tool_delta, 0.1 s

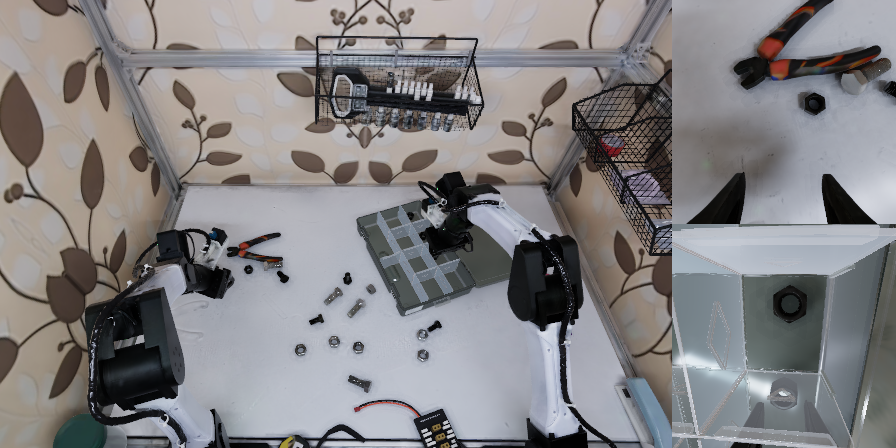R 253 846 596, -11 98 15, 94 6 34, 27. L -292 828 508, 19 84 51, 93 0 -36, 54. Camera 881, -1 78 63, 100 1 0

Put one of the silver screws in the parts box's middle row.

R500497499500499500508 L501499499500500501499
